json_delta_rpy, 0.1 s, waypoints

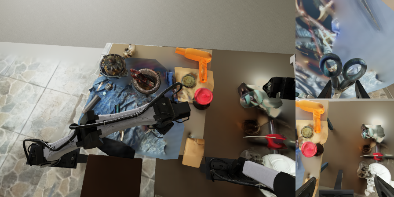R 274 -451 303, 44 -1 -90, -1 -100 0, 92. L 170 -59 56, 0 1 -100, -64 -77 -1, 36. Camera -4 -24 858, 35 3 -94, 8 -100 0

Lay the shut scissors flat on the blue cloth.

{"right": {"position": {"x": 0.1, "y": 0.1, "z": 0.2}}, "left": {"position": {"x": -0.5, "y": 0.2, "z": -3.5}, "rotation": {"roll": 0.6, "pitch": 0.5, "yaw": -13.0}, "grip": 0.00}}
